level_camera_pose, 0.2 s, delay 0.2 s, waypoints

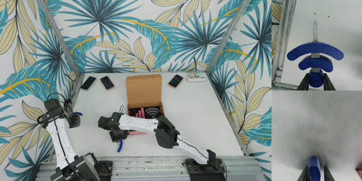R -108 846 289, 1 100 -1, 90 0 45, 24. L -351 688 329, -8 91 40, 98 0 20, 23. Camera 859, -1 78 62, 100 2 0
R473711322501600499590500545024 L412672332492591540598500520023

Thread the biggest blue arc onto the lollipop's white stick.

R473710322500600499590500544005 L412672332492591541598500520016
